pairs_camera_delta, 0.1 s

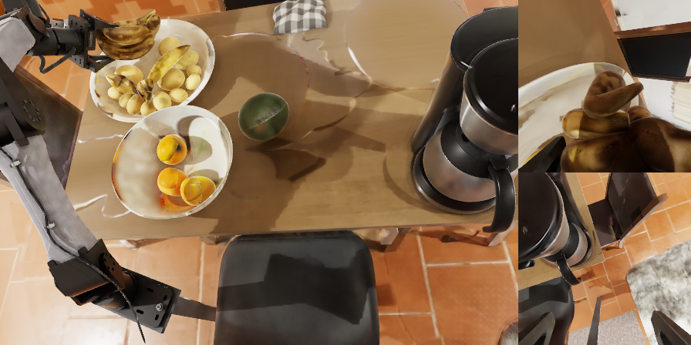R 399 11 328, 31 -7 95, 93 22 -29, 92. L -363 -320 892, 58 -27 77, 28 -82 -50, 77. Camera 689, -17 -42 -89

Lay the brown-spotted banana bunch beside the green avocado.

R: position x=+0 y=+0 z=+0 rotation rx=+0.0 ry=+0.0 rz=+0.0 | L: position x=+0 y=-8 z=-17 rotation rx=+2.2 ry=+0.6 rz=+0.0 grip=-3
